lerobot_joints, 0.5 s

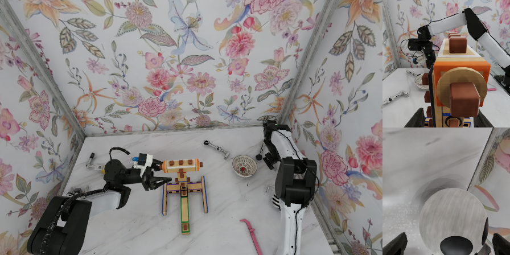R joints -10 136 120 -72 31 -23, 443 -473 64, -8 -51 -85, 23 -84 49, 92. L joints -15 106 50 68 75 -12, 339 47 222, 0 -100 5, -100 0 0, 54. Camera -60 -28 866, 70 -3 -72, -6 -100 -2
{"right_j1.pos": -10.3, "right_j2.pos": 136.4, "right_j3.pos": 119.8, "right_j4.pos": -72.3, "right_j5.pos": 30.9, "right_j6.pos": -22.6, "right_grip.pos": 99, "left_j1.pos": -14.7, "left_j2.pos": 106.2, "left_j3.pos": 50.0, "left_j4.pos": 67.8, "left_j5.pos": 75.1, "left_j6.pos": -11.6, "left_grip.pos": 58}

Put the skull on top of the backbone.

{"right_j1.pos": -11.6, "right_j2.pos": 136.5, "right_j3.pos": 116.2, "right_j4.pos": -66.5, "right_j5.pos": 30.9, "right_j6.pos": -25.3, "right_grip.pos": 100, "left_j1.pos": -14.7, "left_j2.pos": 106.2, "left_j3.pos": 50.0, "left_j4.pos": 67.8, "left_j5.pos": 75.1, "left_j6.pos": -11.6, "left_grip.pos": 57}
